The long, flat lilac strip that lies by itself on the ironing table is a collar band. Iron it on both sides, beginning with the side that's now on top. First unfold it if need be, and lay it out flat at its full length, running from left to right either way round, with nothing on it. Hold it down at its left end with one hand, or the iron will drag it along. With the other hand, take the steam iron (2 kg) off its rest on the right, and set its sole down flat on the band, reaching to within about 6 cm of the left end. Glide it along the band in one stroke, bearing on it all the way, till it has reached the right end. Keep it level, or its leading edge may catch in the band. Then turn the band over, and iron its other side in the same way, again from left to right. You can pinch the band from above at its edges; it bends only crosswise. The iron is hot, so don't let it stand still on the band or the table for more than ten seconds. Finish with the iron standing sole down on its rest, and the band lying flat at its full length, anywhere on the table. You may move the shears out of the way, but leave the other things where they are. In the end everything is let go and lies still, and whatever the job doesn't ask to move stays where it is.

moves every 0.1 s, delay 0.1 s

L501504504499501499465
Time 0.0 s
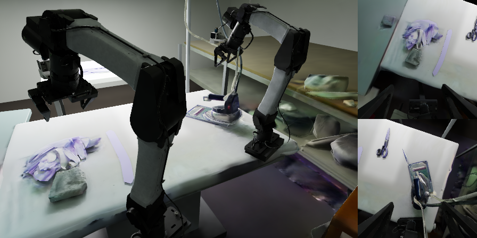C528 R553568514468589533570499571095 L428567386467589532568499573095

L502509509498501498465
L504522521495503496482
L505533532492504494500
L506545543489504492500
L505551549487503492500
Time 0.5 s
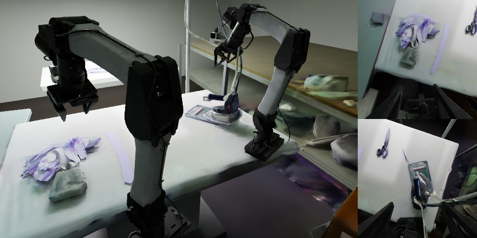C528 R553568514468589533570499571095 L431574394475592530574499567060

L506555552486503492500
L505556553486502492500
L505555553486502492500
L506553553487502492500
L506549555488503493500
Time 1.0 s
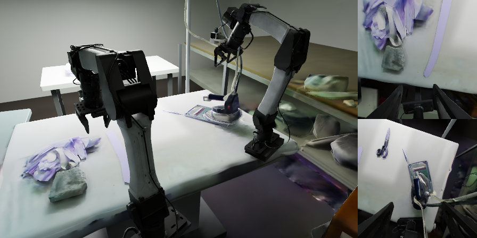C528 R553568514468589533570499571095 L436598416492599511581500559060

L507547555488504493500
L508548554487505492500
L510550552486505491500
L513546542485504490500
L515541533485504490500
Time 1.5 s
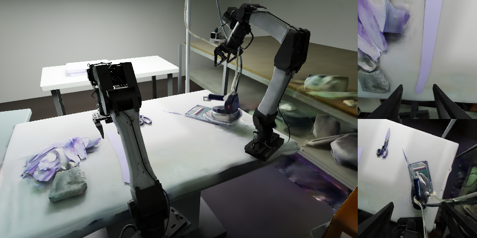C528 R553568514468589533570499571095 L438621442501600497586501551060

L515528517489502492500
L515517505492501494500
L513506492493500495500
L508500493495499496500
L507501493496499497500
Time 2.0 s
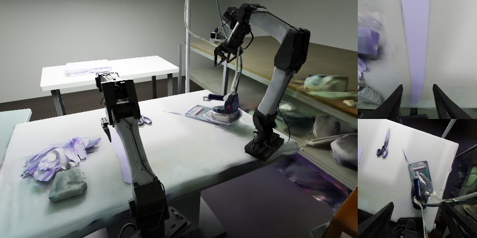C528 R553568514468589533570499571095 L440630451505599490588500547060

L507503493495499496500
L507504492495499496500
L507504492495499497500
L506504493496499497500
L504503495497499498500
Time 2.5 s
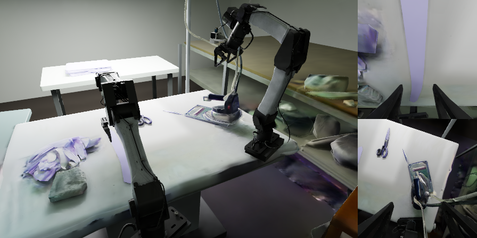C528 R553568514468589533570499571095 L441630451506599489588500547060

L503503497
L502502498
hold
L500498501
L500498501
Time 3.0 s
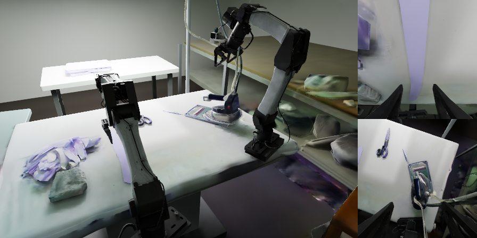C528 R553568514468589533570499571095 L442631449508599486588499548060

L499498501
hold
hold
hold
L499498501
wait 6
L499506499499500500500
L499513497498499499500
L499521496497499499500
L499528496497499499500
L499530496497499499500
L498528498
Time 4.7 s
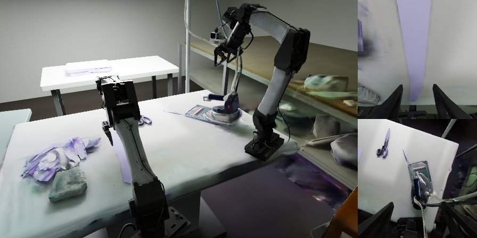C528 R553568514468589533570499571095 L442634449509598485588499548060

L498525500
L499524499
L499520499
L499515498
L499511499
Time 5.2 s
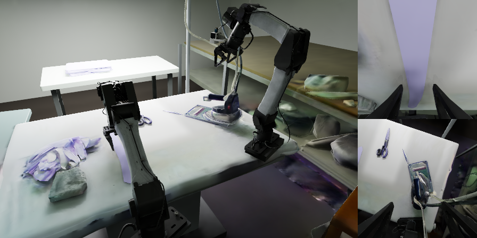C528 R553568514468589533570499571095 L442640449509598485588499548060

L500511498
L500511497
L500511497
L500510497
L500507497
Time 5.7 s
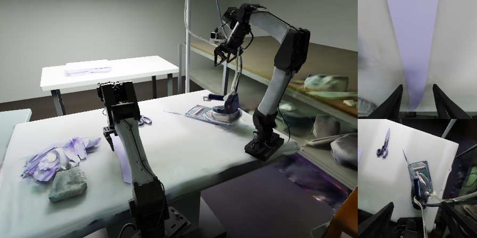C528 R553568514468589533570499571095 L442641449509598485588499548060

L500504498
hold
hold
hold
L500499500500500500460
L500499500500500500460
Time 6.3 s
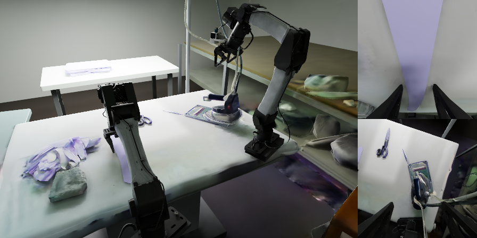C528 R553568514468589533570499571095 L442642449509598484588499548050

L500499500500500500460
L500499500500500500463
L500499500500500500463
L500499500500500500463
L505496502500498500490
L509492504500496500490
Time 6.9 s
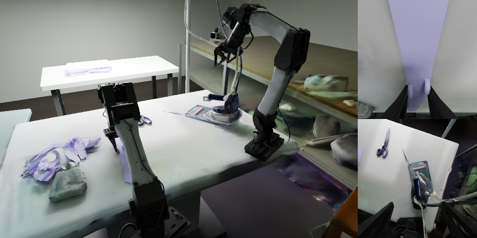C528 R553568514468589533570499571095 L442642449510598484588499548037

L522493509500489500490
L534493514500482500490
L544493517501477500490
L548493517501474499490
L545494513502472499490
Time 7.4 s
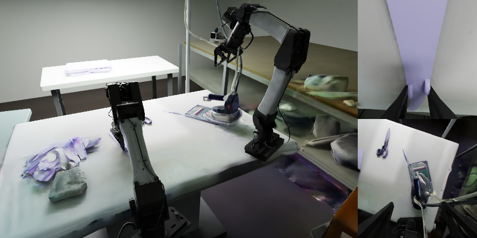C528 R553568514468589533570499571095 L451642452510598484579502562037

L542493510502470499490
L540494507503470499490
L539494506503470499490
L537494504503470499490
L535493503504470499490
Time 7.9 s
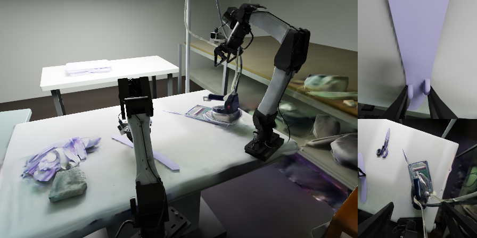C528 R553568514468589533570499571095 L465642452514598487554504584037

L533494501504471499490
L532493500503471499490
L530493498503471499490
L528493497503471499490
L526493493503471499490
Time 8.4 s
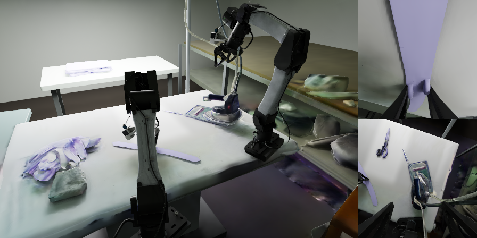C528 R553568514468589533570499571095 L477642450516598493522504597037

L524493492503470500490
L522493491503470500490
L520493490503471500490
L519493489503471500490
L518493488503471500490
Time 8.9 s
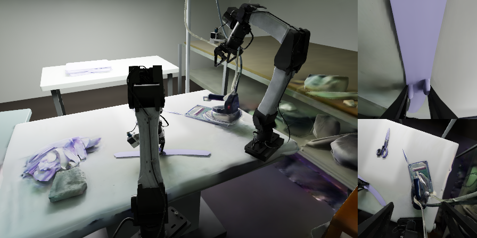C528 R553568514468589533570499571095 L484642445516599498491503600037

L516495490502474500490
L513496492502477500490
L508496496502485499490
L505496497502491499490
L503496498501496500490
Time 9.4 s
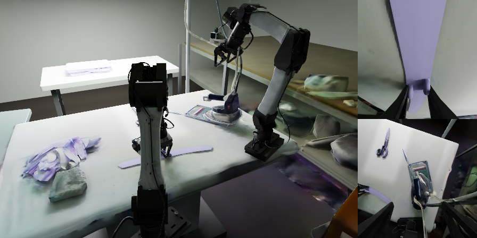C528 R553568514468589533570499571095 L489642441516599505462501592037

L503496497
L502496497
L503495497
L503495497
L502496498
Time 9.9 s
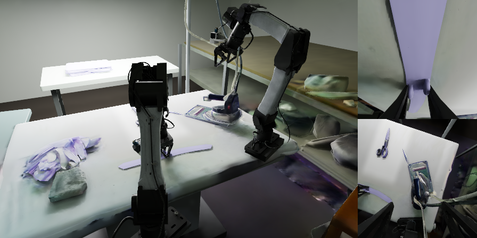C528 R553568514468589533570499571095 L490642440515599506459501591037

L500496499
L499496500
L499496500
L499496501
L499496502
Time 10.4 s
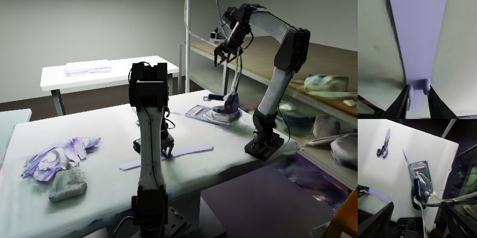C528 R553568514468589533570499571095 L490642439515599505460502591037

L499498502
L499499502
L499499502
L500499502
L500500502
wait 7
R500500500500500500460 L500499502500500500519
R500500500500500500460 L500499502500500500519
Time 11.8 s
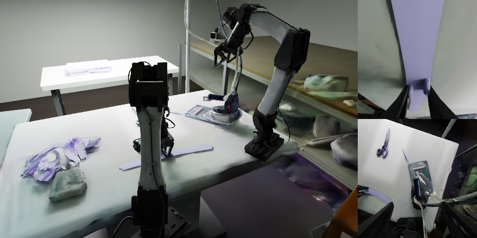C528 R553568514468589533570499571086 L490641439515599506460501591037

R500500500500500500467 L500499502500500500518
R500500500500500500488
R500500500500500500493
hold
L500501499
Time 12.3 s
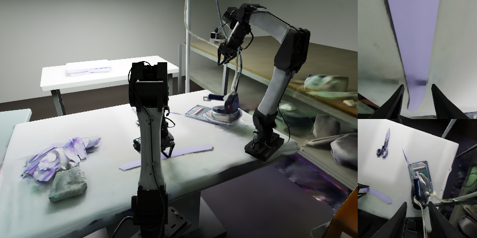C528 R553568514468589533570499571043 L490641440515599507460500591055

L500502498
R501505499498500498500 L500502498
R502511499496499496500 L500502498
R504526498491498490500 L499496498
R507540496486497485500 L498490498
R510551493482496480500 L489478494
R511554491480495478500 L481467490
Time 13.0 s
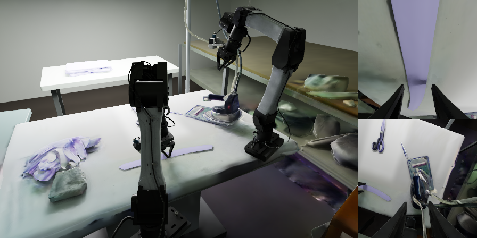C528 R554576514475594524570500572043 L490640440515599505460501591055

R512552490480494477500 L461469481
R513549489481494478500 L444474475501500501500
R512537490485495482500 L435484468500502502500
R511526491489495486500 L435492462498504502500
R508512492493496491500 L444496462497506501500
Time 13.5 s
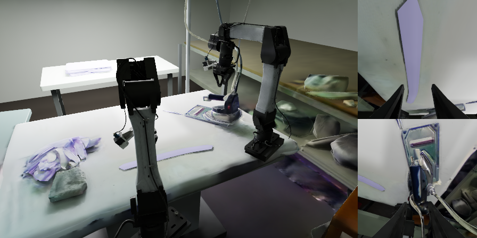C528 R556595513498600501566500575043 L472630434514599508456499590055

R507505492496497494500 L451496466497506501500
R506503492496498496500 L465496474498506501500
R506502491496498496500 L476496481499506502500
R506502491496498496500 L488496489500505502500
R506502492496498496500 L494496494500504502500
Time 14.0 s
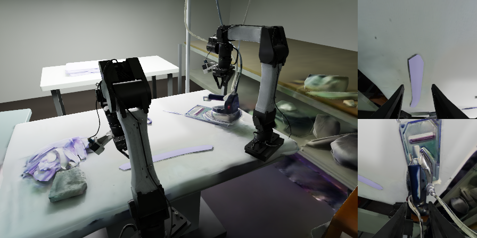C528 R557596513501600500565500576043 L455630425515599505458502591055

R505502493497498497500 L496496496500503502500
R503502495498499498500 L496496496
R502501497 L495496497
L495496497
L495496498
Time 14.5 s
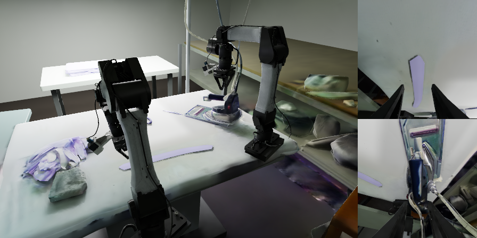C528 R558597511504600497564500577043 L455629424515599504461502592055

L496497498
L498499499
hold
hold
hold
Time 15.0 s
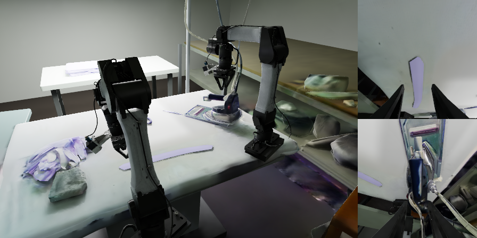C528 R558597511504600497564500577043 L454628424513599505461501592055

R500506500499500499500 L498505498500500500460
R502512498497500497500 L496510497500500500460
R504523497496501495500 L494520496500499500473
R504531496495501494500 L493529495500500500493
R502531498497501496500 L495532497
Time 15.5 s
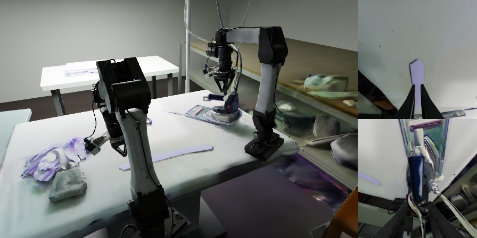C528 R560601509508599493564501577043 L453630423513599505460501592011

R500528501 L497533500
R499522502 L499532502
R501519501 L500530502
R502512499 L500523502
R503507498 L501518501
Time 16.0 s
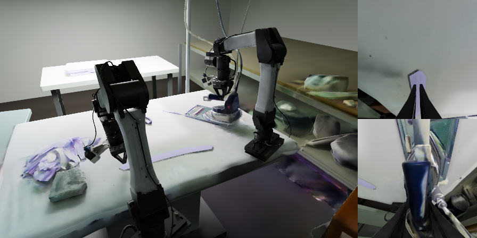C528 R559611510509599492563501577043 L451638422513599506461500592009

R504503497499502498500 L502519497497500498500
R504502497499502498500 L504523493494500498500
R504502496499502498500 L506531487490500497500
R504502496498502498500 L507536483487500496500
R504501496498502498500 L508535482487500496500
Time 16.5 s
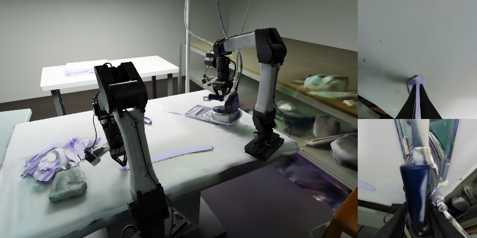C528 R559612510509599493564500577043 L451641422513599504461501592009

R503500496 L508534482487500496500
R503500496 L508534482487500496500
R503500496 L508534482488500497500
R503500496 L508534482489500497500
R503500497 L508534482489500497500
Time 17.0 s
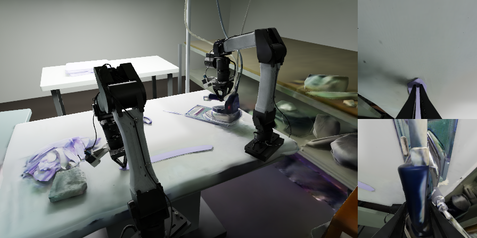C528 R559612510509599493565500576043 L451642421514599501461505592009

R502500497 L508534482489500497500
R501500498 L508534482489500497500
L508534482489500497500
L508534482489500497500
L508534482489500497500
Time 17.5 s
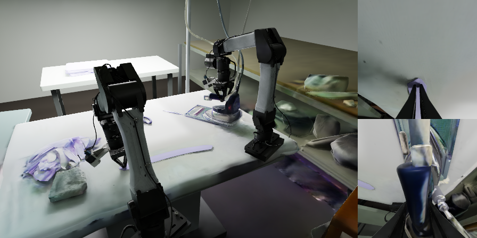C528 R560612509511599491565500576043 L451642421514599501461505592009

L508534482489500497500
L508534482489500497500
L508534482489500497500
L508534482489500497500
R499500501501499501460 L509538479487500497500
R499500501501499501460 L510542476485500496500
R499500502501499501472 L510542476485500496500
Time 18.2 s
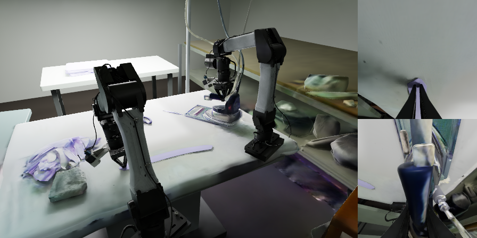C528 R560612509511599490565500576029 L451642421514599501461505592009

R499500502501500501472 L510542476486500497500
R500495501502499501471 L510542476486500497500
R500489500503499502490 L510542476486500497500
R502477498504498504490 L510542476486500497500
R504465497506498507490 L510542476486500497500
R504452493509495510490 L510542476486500497500
R503440489511492513490 L510542476486500497500
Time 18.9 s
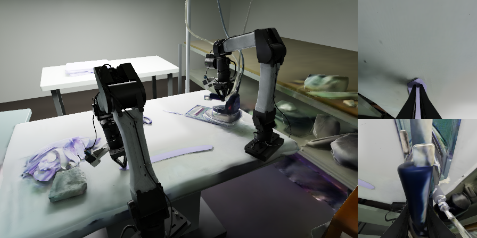C528 R560612509510599490564501576030 L451642421515599500461506592009

R502437487513492513490 L509542476486500497500
R502438489514493512490 L509542476486500497500
R501447495513495510490 L510542476486500497500
R499455502512497508490 L510542476486500497500
R496460507513498509490 L510542476486500497500
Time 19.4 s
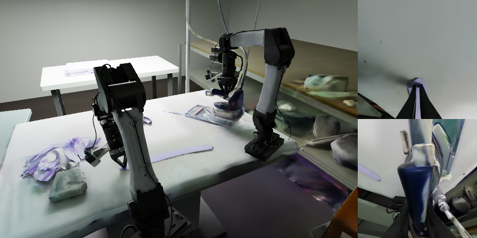C528 R562604503505599490560505580030 L451642421515599500461506592009

R494461511514498509490 L509542476486500497500
R493461512515498510490 L510542476486500497500
R493461512515498510490 L510542476487500497500
R493464511514499509490 L510542476487500497500
R494469509512500508490 L510542476486500497500
